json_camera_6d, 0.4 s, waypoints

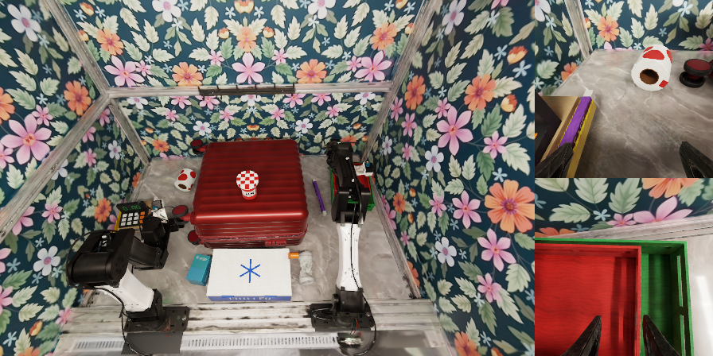R 375 27 1026, 60 53 60, -10 80 -60, 39. L -414 142 954, -21 -52 83, 98 -12 17, 94. Camera 897, -2 -64 -77
{"right": {"position": [0.375, 0.027, 1.026], "rotation": [0.790, -0.302, -0.533, -0.100, 0.795, -0.598], "gripper": 0.039}, "left": {"position": [-0.414, 0.142, 0.954], "rotation": [-0.015, -0.847, -0.531, 0.977, -0.125, 0.172], "gripper": 0.094}}

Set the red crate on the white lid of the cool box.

{"right": {"position": [0.384, 0.037, 1.012], "rotation": [0.752, -0.342, -0.563, -0.129, 0.762, -0.635], "gripper": 0.038}, "left": {"position": [-0.414, 0.142, 0.954], "rotation": [-0.015, -0.847, -0.531, 0.977, -0.125, 0.172], "gripper": 0.094}}
